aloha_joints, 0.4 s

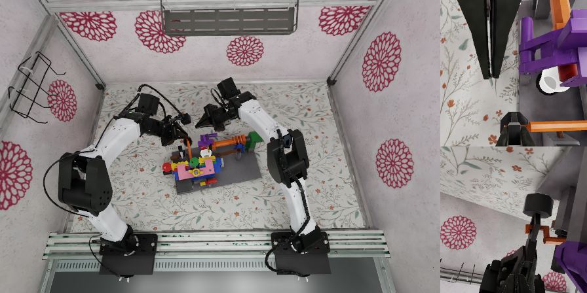R joints 27 134 116 -45 -52 104, 416 54 146, -10 82 -56, -92 -29 -26, 0. L joints -12 107 78 -39 37 60, 387 114 130, 17 -65 -74, -98 -19 -6, 10. Camera -42 -35 905, 44 1 -90, -1 -100 -2
[-0.215, 1.866, 1.365, -0.680, 0.639, 1.042, 0.11, 0.463, 2.343, 2.020, -0.791, -0.902, 1.821, 0.00]

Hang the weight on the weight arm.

[-0.194, 1.944, 1.396, -0.682, 0.700, 1.065, 0.00, 0.463, 2.343, 2.020, -0.791, -0.902, 1.821, 0.00]
